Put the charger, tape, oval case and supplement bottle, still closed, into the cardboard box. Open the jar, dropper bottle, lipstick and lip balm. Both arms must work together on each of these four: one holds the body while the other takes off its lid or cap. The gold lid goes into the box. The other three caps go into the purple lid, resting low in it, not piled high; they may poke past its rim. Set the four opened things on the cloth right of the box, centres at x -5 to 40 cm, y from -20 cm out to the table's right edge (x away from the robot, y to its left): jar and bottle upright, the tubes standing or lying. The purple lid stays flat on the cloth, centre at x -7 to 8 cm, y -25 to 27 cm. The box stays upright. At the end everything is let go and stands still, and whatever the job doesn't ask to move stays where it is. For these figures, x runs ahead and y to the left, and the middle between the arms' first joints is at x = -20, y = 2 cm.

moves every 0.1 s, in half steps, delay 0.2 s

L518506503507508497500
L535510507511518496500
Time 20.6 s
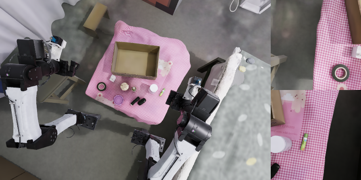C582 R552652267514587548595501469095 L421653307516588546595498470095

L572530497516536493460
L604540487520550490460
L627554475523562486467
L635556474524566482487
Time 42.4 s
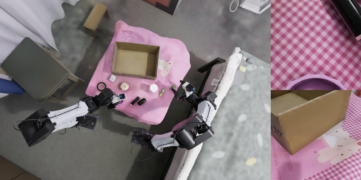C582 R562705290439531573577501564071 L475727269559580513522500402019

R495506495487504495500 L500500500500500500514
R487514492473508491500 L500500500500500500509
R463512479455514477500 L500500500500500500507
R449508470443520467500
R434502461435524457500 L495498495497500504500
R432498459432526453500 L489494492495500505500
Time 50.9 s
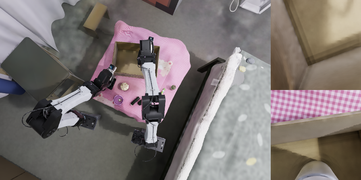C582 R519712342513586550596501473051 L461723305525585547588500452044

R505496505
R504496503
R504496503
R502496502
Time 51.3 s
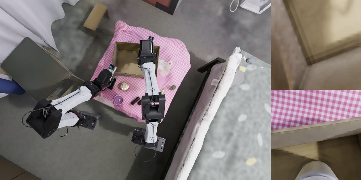C582 R520712343514585551596501472051 L461723305525585547588500452044

R500496502
R500494502
R500496502
R500496502
R500496502
R500496502
R500496500
hold
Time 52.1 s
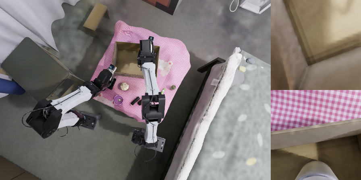C582 R520712343514585551596501472051 L461723305525585547588500452044

hold
hold
hold
hold
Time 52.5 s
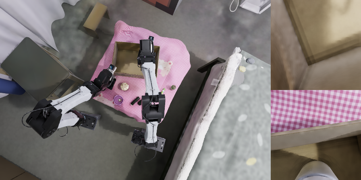C582 R520712343514585551596501472051 L461722305525585547588500452044

R500498500500500500515 L500500500498500500460
R500498500500500500515 L500500500498500500460
R500498500500500500514 L502500502500500500476
L500498502500500500475
L500498502500500500475
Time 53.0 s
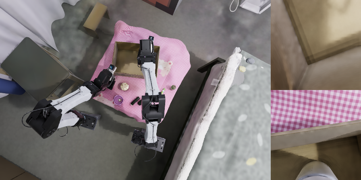C582 R520712343514585551596501472064 L461723305525585546587500452025

hold
R499496494
R500490490496500499500
R497464485494494499500 L496494497498498502490
R495438481492488499500 L491490492493496505490
R489408461492472499500 L485462483491490504490
R481390437490458498500 L484434479491486504490
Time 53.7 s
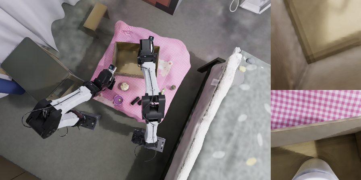C582 R520710342514586549596500472064 L461723305525585546587500452026

R475396404490444498500 L485392473492480499490
R477406386494436499500 L484368468494474497490
R481458360490434498500 L491366474496472497490
R482504348484436497500 L493378482496472497490
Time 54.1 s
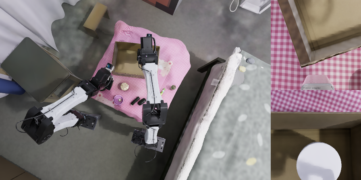C582 R517696335507587549599497490064 L459711302523587544590498457026

R479536339480436498517 L511418527496472501490
R477542341482436499517 L526450566498470502490
R476538343486438499510 L545484606497470506490
R478534347488440500500 L554506626497468506490
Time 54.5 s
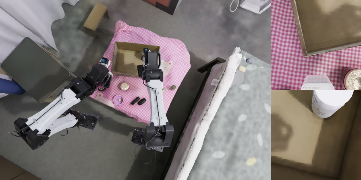C582 R517696310497591541598495519076 L462690303523585547594493467026

R477540351489446502500 L551516640503464507490
R477552353487452502500 L550520644507464505490
R478562356487460504500 L549536639511464506490
R477566361487464504500 L548550637513462507490
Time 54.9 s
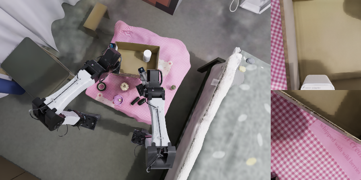C582 R515702286490594532590495543081 L472690321515587546598494479026

R479554392491472504500 L541572620513466507490
R483540419493480507500 L537584605513472507490
R484522456497488507500 L524590576514480503490
R484512475499492508500 L518592558514486499490
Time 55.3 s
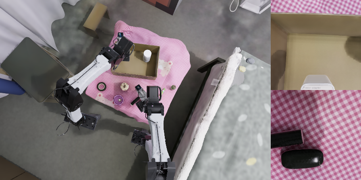C582 R514712266487596524583497556081 L482700340506587549600497493026

R487506483499494508500 L507582538513490498490
R486506485499494508500 L500580524508492501490
R487506483499496508500 L493568517505492505490
R486506485499496508500 L488556512503492507490
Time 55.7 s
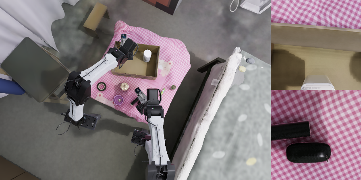C582 R514713264487596523581497558081 L485713346504586551600497497026

R488506486497496506500 L488538512503492505490
R493504493 L490528512505494505490
R495502495 L490524510505494505490
R497502495 L488526510503494505490
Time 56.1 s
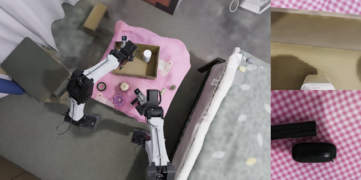C582 R513713262484596523580499559081 L485718346503586551600498498026

R499502496 L488524508503494507490
R501502496 L490522510503494507490
L491522506503494505490
L493516505
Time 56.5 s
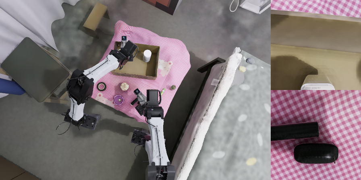C582 R512713262483596523580500560081 L484719346503585552600498498026

L495506503
L499498504
hold
hold
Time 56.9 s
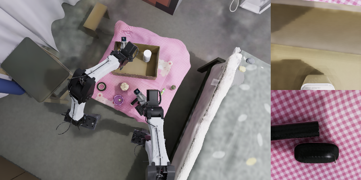C582 R512713262483596522580500560081 L483721347500585553600500500026

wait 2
R500510512504502501500 L500500498498502500517
R500518522508502500500 L500500498498502502517
R496538530510504500500 L500500498498500502515
R493550537510504500500
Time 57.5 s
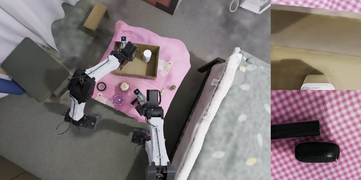C582 R512714262483596522580500560081 L483721347500585553600500501033

R489558535508504500500 L499494496
R489556535508502500500 L497486493495502503500
R493544529508504500500 L496460491
R495534526506504499500 L496434491495502503500
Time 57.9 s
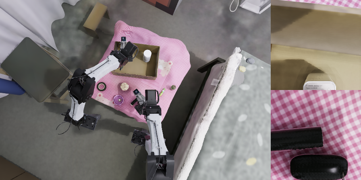C582 R511723263483596521580501560081 L483721347499585552600501501041

R496522520506504499500 L494400487496502501500
R497514516504504499500 L491370482496502501500
R498508510 L482344468494504499500
R501506506 L476326457494506497500
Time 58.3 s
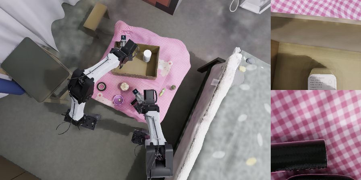C582 R510729264483596521580501560081 L482716346497587550600503501041

R501506504 L461346436495508495500
R502506502 L450376421493508495500
R502506502 L434434398489510496500
R502506502 L424482384487510495500
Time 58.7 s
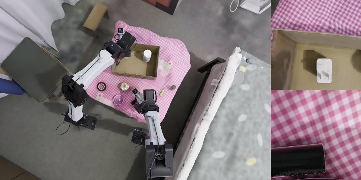C582 R510729265483596522580500560081 L479694342499587550600502500041

R502506502 L414518372484512497540
R502506502 L420522375487512495540
R502506500 L428522385491512492526
R502506500 L433526388492514490506
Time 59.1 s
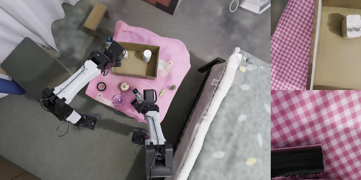C582 R510729265483596523580501559081 L464693323497591542600504497070

R500506500 L441544391490514490500
R502506500 L447558394488514490500
R502506500 L454566398485514491500
R502506500 L456570400485514491500
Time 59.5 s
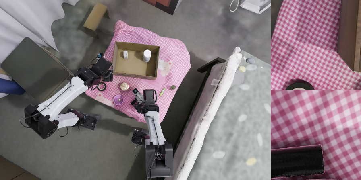C582 R510729265483596523581501559081 L450700304499593535600504493085

R502506500 L468554423489512492500
R502506500 L476538443491510494500
R500506500 L495516473497508493500
R502506500 L505504487499506494500
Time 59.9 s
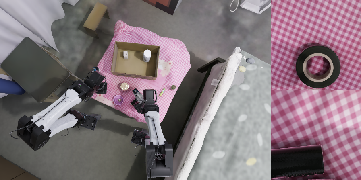C582 R510729265483596523581501559081 L441712289500596527599503489085

R502506500 L507498493501504494500
R502506500 L507496493501504494500
R502506500 L505496493499504494500
R502506500 L506496491499504494500
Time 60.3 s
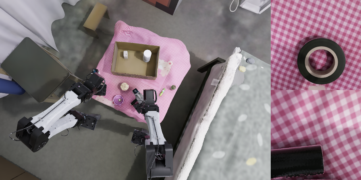C582 R510729265483596523581501559081 L440714287500596526599503488085

R502506500 L505498493499504496500
R502506500 L501500494
R502506500 L501502496
R502506500
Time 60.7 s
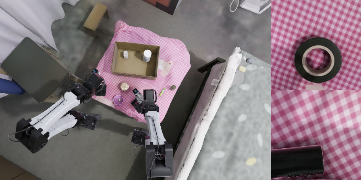C582 R510729265483596523581501559081 L441713287503596527599501487085

R502506500
R502506500
R502506500498500498460 L504508509505500497500
R500506500498500498460 L511514518507500495500
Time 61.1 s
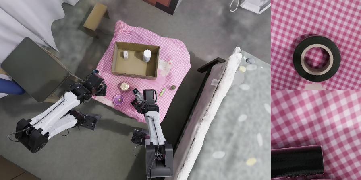C582 R510729265483596523581501559081 L441713286503596526599500486085

R500506498498500500460 L513534527507500493500
R502506498498500498460 L516548536509500494500
R502506498498500498460 L510562532505500497500
R502506498498500498460 L507564528
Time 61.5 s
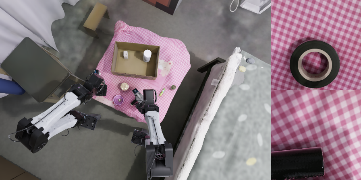C582 R510729266482596523580501559061 L442717288505596528599499486085

R504498491494500499490 L507550526502500498500
R503492482490502498490 L506540521502498498500
R506462481486508497490 L505526515
R508430481482512497490 L502520511500498500500
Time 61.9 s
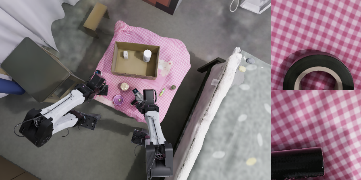C582 R510729266482596523580501559061 L441727289504596527599500486085

R510384502480524496490 L499512506
R512350525481532494490 L499510504
R510342547483540495490 L499506504
R507354550478546496490 L499506504
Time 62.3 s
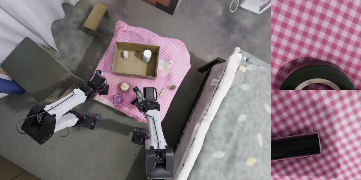C582 R511720266485597517584503554061 L442729290504596527599500486085

R492400566478546496490 L498506502
R480430584480546496490 L498506502
R466458608487544495490 L498506502
R460468625493542495490 L498504502
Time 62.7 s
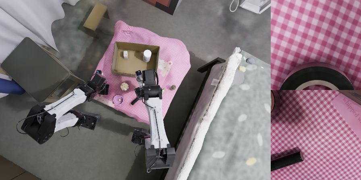C582 R510698282490598517593503536061 L442729291504596527599500486085

R454482636503536496490
R452494639509530498490
R451524633516520499490
R449546631522512500490
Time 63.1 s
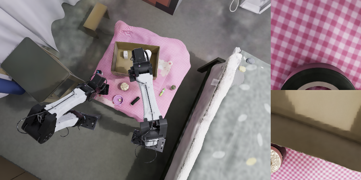C582 R502696305494599515598503520061 L442729291504596527599500486085

R451568619526506501490
R451574623532502502490
R463578599530500504490
R476580575524500502490
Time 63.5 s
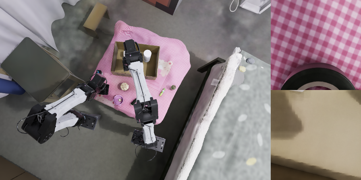C582 R493708322495598520599502515061 L442729291504596527599500486085

R490572541516502501490
R498568522508502500490
R500548512504502499490
R500528510
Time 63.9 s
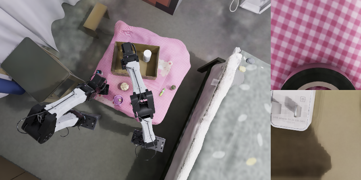C582 R490723329494597525599502516061 L442729291504596527599500486085

R500508512
R500498512
R500498512
R500498512
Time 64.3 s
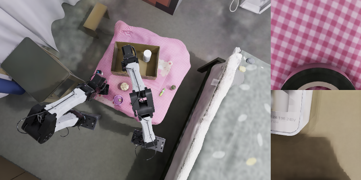C582 R490729329495597525599501516061 L442729291504596527599500486085

R500498512
R500498512
R500498510
R500498510
R500498512504500501514 L500502500500500502460
R500498510504500501514 L500502500500500502460
R500498512504500501513 L500502500500500500460
R500498508 L500500500500500500460
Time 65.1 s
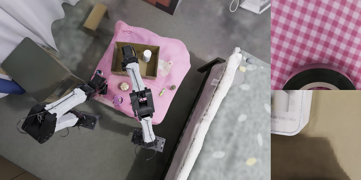C582 R490729329495596526599501515067 L441730291503596527599500487065

L500500500500500500460
L500500500498500500460
R503492496498500498500
R503484493496500497500
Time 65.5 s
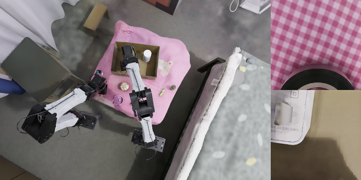C582 R490729330495596527599501515073 L441730291503596527599500486063

R506456491494502497500 L497494493496500501490
R506428489494502497500 L494486489493498503490
R515398486496512497500 L500456488491498506490
R525380476496520499500 L510424492489496506490
R554372453496540497500 L533382506489496504490
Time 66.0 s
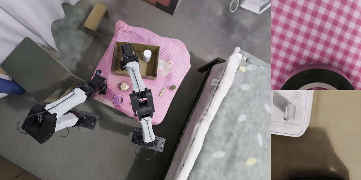C582 R490725329496597525599501515073 L441729290503597525599501486063

R575358437498554498500 L550358515491496502490
R598364421505558497500 L563354520489498502490
R611384409505556497500 L565368520487500506490
R612420391503540496500 L573398534486504508490
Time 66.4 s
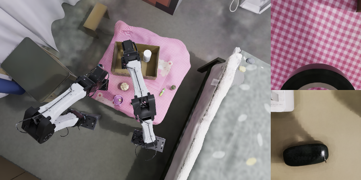C582 R495710325500597523600500499073 L448711295503597525599500487063

R604444389504526499500 L585418548491506506490
R604468391511520498460 L593456568495508503490
R603476407519518497460 L597486579500510502490
R609500429525526497477 L596526587504512501490
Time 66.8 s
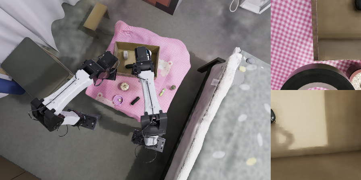C582 R513701307506598521597499477064 L463694307504597523599500484063

R613520450530532493500 L597548591508514500490
R614544456528536493500 L594566587513512496490
R611552460526536493500 L594570587518512491490
R587538470521530494500 L573574565518508491490
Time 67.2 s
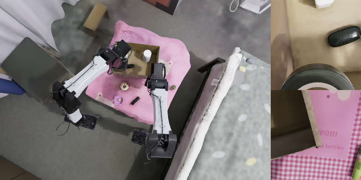C582 R531705292511596525592499461033 L477701322504597522598500481063

R565520478518522493500 L554578547516506493490
R534496494515512495500 L534570525511504494490
R516484499511504496500 L517570507506504499490
R507478503509502496500 L509552498502502502490
